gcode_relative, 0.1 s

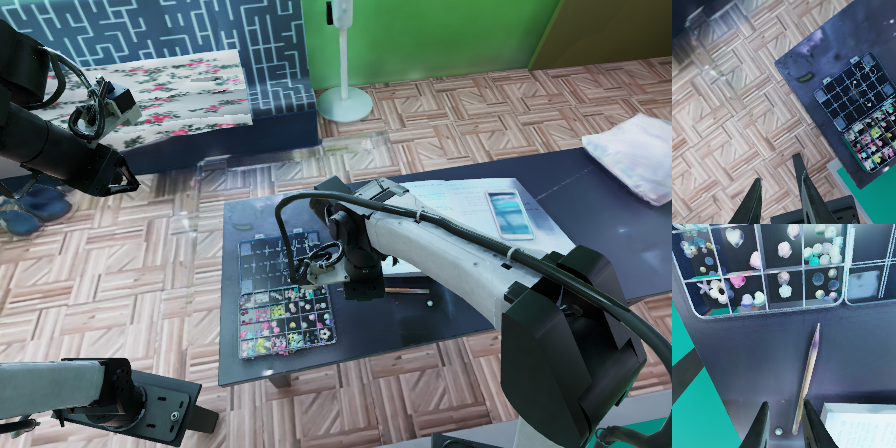R 251 -40 76, 0 -1 -100, 97 25 0, 21. L 276 334 265, 37 -11 -92, -27 -96 1, 26. Camera -3 -44 674, 54 10 -84, 18 -98 0

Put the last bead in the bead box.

T1 G91 G1 X2.7 Y-13.2 Z-2.4 A0.3 B-0.4 C-0.6 S21.8
T2 G91 G1 X0.0 Y0.0 Z0.0 A0.0 B0.0 C0.0 S26.8
